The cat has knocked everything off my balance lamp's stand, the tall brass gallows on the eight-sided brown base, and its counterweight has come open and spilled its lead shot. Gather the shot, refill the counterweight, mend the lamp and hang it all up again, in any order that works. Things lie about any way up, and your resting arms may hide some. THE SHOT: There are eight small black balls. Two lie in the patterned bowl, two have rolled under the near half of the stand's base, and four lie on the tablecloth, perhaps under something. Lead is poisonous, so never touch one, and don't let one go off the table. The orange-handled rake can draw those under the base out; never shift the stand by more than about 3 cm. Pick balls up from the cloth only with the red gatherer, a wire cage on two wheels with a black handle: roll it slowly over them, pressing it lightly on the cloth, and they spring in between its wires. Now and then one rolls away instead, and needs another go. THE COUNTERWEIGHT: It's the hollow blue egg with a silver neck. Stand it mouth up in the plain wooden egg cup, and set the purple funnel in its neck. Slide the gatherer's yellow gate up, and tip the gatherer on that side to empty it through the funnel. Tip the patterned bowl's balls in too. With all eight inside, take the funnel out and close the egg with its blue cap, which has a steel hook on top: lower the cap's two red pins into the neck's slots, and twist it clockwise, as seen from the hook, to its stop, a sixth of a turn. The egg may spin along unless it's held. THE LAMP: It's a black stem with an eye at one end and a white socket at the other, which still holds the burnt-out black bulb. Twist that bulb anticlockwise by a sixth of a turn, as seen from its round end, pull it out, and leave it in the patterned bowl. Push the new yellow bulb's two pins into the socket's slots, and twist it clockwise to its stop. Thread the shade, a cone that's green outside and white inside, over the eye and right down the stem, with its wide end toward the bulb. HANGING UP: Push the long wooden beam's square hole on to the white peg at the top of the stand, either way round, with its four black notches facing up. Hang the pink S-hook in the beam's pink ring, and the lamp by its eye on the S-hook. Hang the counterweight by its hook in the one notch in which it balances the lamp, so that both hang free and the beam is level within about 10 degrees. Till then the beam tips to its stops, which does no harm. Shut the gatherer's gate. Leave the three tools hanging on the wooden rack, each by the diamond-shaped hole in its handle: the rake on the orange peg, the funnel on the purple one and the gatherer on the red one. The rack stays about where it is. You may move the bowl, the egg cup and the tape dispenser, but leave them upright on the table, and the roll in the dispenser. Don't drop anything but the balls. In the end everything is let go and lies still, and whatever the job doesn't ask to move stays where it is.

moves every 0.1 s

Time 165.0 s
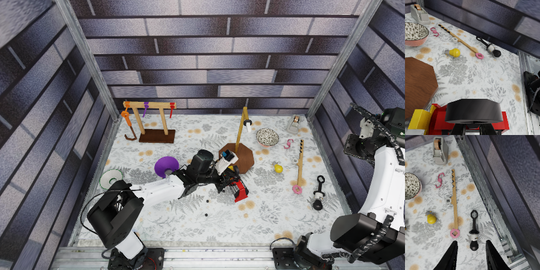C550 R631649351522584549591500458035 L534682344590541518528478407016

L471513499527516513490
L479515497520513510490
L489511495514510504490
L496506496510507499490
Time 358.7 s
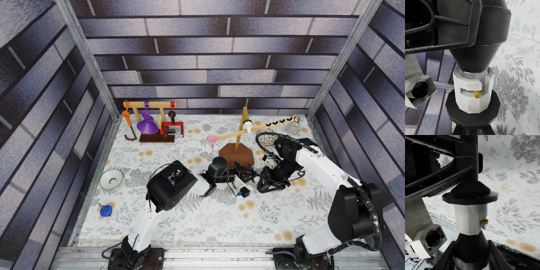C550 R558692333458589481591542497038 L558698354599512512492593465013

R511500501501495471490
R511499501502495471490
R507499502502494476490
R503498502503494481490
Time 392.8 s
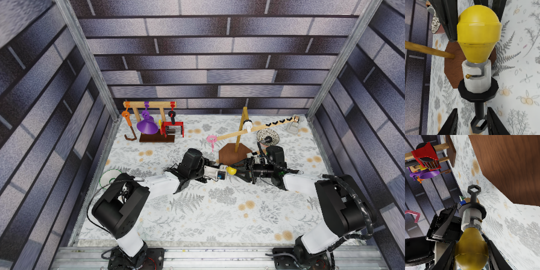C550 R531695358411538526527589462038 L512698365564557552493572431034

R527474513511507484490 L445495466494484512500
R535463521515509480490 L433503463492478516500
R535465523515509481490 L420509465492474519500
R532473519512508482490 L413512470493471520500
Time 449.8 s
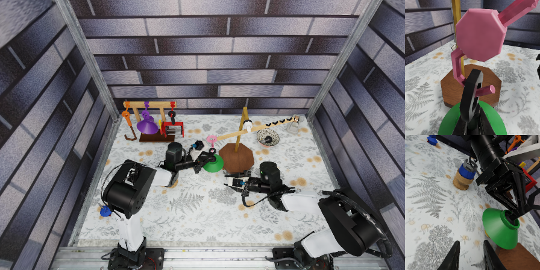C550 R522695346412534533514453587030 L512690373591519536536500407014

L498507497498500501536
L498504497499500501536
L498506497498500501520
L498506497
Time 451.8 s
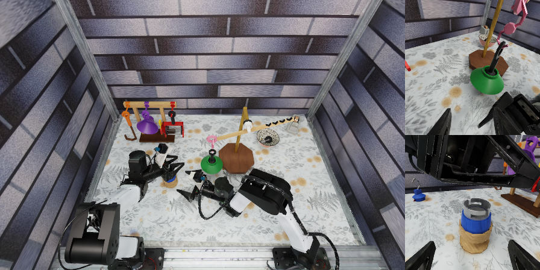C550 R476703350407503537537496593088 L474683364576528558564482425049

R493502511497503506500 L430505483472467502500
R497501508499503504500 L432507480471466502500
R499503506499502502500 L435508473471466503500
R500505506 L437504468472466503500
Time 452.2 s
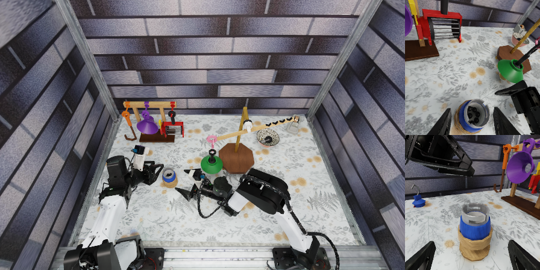C550 R474702351407500538538499593088 L451682358552545573585471457049

R499506506 L440505460473465504495
R499506505 L442507453472465505495
R499505504 L447510447472465505495
R500503503 L448511444473465506500
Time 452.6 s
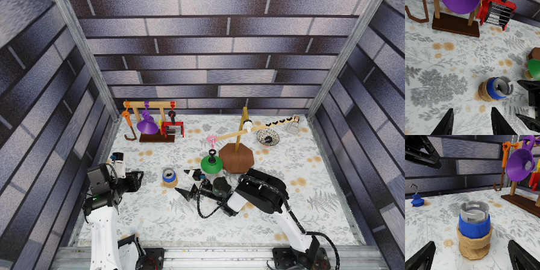C550 R474703352408500538538500592088 L433682346522563575596471496044

R500500502 L452514442474465506500
R500499502 L453515442475464507500
L454519444476464508500
L453521445477463508500
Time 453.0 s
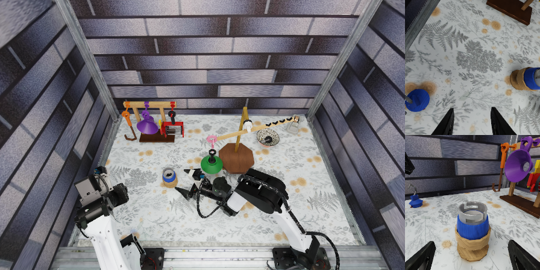C550 R474703352408499539539500592088 L418686330493578562592481535043

L453520451481464510500
L453520456483466510500
L462522468487473508500
L468522479490479506500
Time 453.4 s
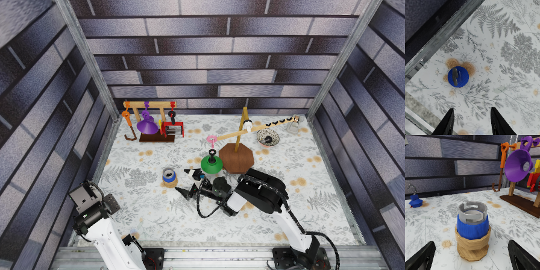C550 R474703352408499539539500592088 L407693319471585544578494562043

L477519491494487504500
L480516499497491504500
L485507501499494504500
L488501502500495504500
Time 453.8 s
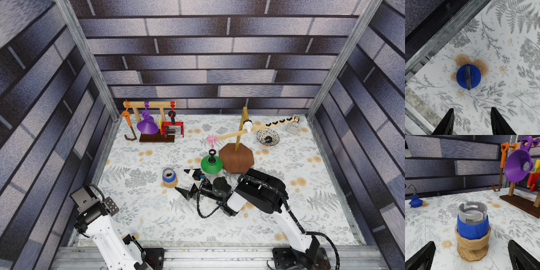C550 R474703352408499539539500592088 L403699317469587538574498567043

L490496501501496504500
L492497500500496503500
L493497499500497503500
L494498499500497502500
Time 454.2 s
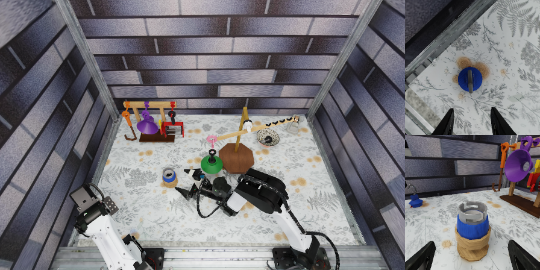C550 R474703352408499539539500592088 L402699318467586538574499568043

L495498499500497502500
L496498500
L498499500
hold
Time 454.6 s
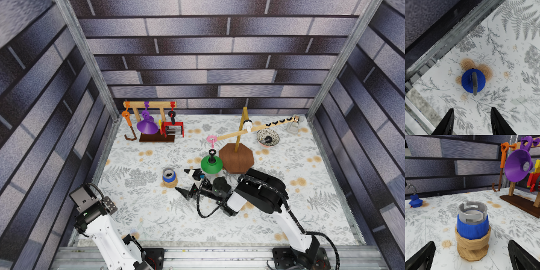C550 R474703352408499539539500592088 L401699317465586537572500570043

hold
hold
hold
L495507507501499501500
L489514514502498502500
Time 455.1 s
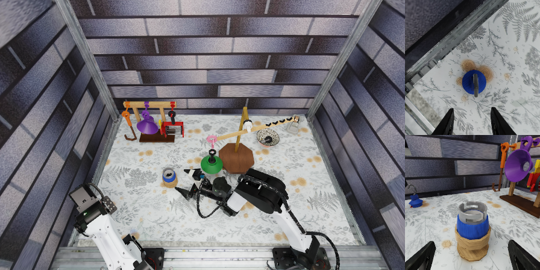C550 R474703352408499539539500592088 L400699318464586537571500570043

L488525517502498502500
L488532518501498501500
L490527514501498501500
L491521511501499501500
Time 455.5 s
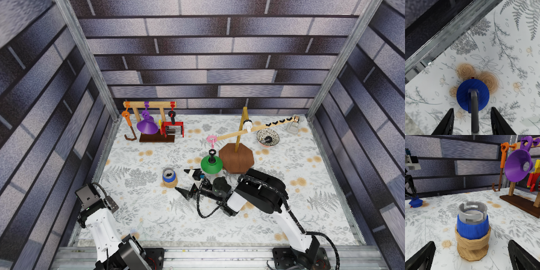C550 R474703352408499539539500592088 L398710321466588533570500572043

L493510507
L496503506502500502500
L498501503502500501493
L500502501500500500493
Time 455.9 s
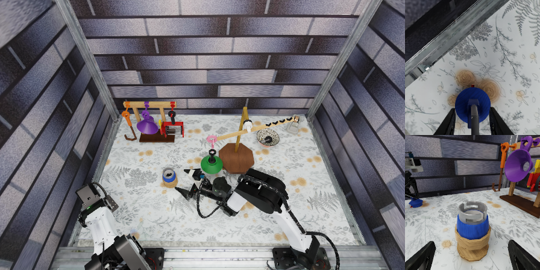C550 R474703352408499539539500592088 L396711323464587534569500572038

L501503500500500500492
L502504499499500500495
L502504499499501500493
L501503499499501500495
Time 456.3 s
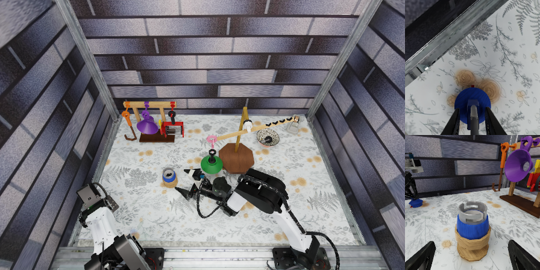C550 R474703352408499539539500592088 L396712323464587534569500572029

L500502500500500500492
L500501500500501500495
L500500500500500500475
L500499500500500500477
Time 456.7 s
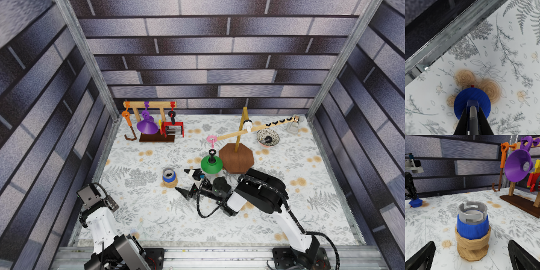C550 R474703352408499539539500592088 L396712323464587534569500572012

L500499500500500500489
L500499500500500500489
L500499500500500500489
hold
R490504505500501499500
R480508510499502497500
R471507515499502498500
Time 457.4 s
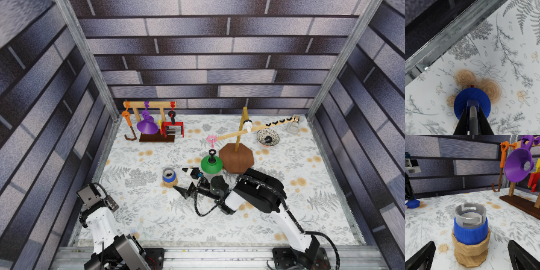C550 R471704355408499540540500592088 L396712323464587534569500572012

R466506516499501498500
R470504512
R476503508499501498500
R487504504
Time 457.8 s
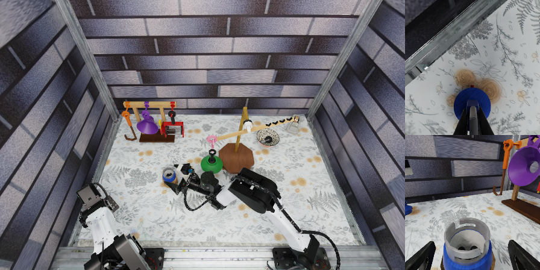C550 R462703359408499540540500592088 L396713323464587534569500572012

R493504501
R497505500499501498491
R498503500500501499491
R498501500500501500485
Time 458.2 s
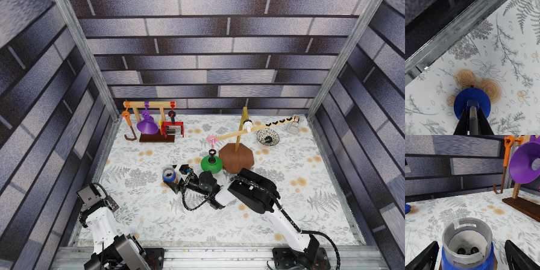C550 R461704359408501540540500592078 L396713323464587534569500572012

R498500500501500500490
R498498500501500500460
R499496500501499501460
R501497500501499501460
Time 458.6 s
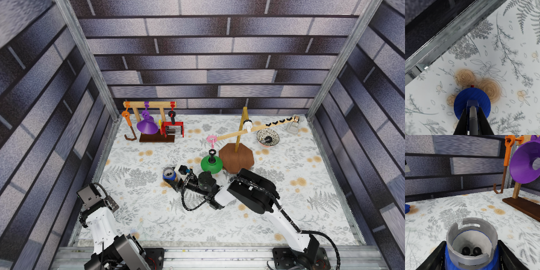C550 R460705359408501540540500592059 L397713323464587534569500572012

R501496500501499501460
R500496500501499501460
R500496500
R501497500
R501497500
R501497500
R501497500
R500497500
R500497500
R500497499
R500497499
R499497499
R500497499
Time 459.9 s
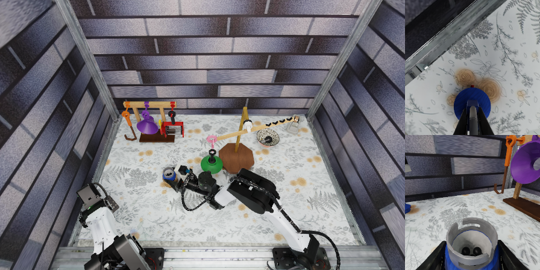C550 R460705359408501539539500592059 L397712323464587534569500572012

R500497499
R500497500
R500497500
R500497501
R500497501
R500497501
R500498500
hold
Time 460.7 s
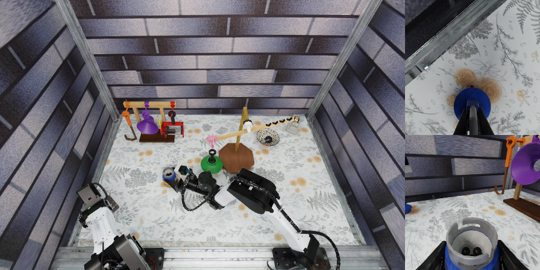C550 R460704359408500539539499592059 L397712323464587534569500572012

hold
hold
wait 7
R501489500499500499490 L501487498
R502478499498500498490 L503474496499500499490
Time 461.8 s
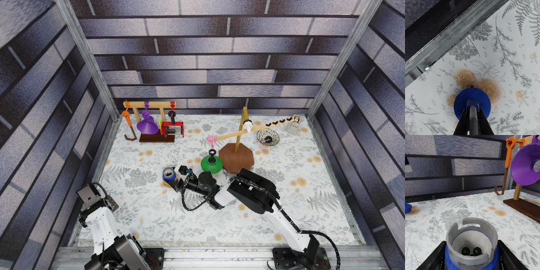C550 R460704359408500539539500592059 L396710323464586535569500572012

R502461499498500497490 L505463497499502499490
R502443498 L509463496497504497490
R497425503501498499490 L520469499494512495490
R494422506502496499490 L529472503492520495490
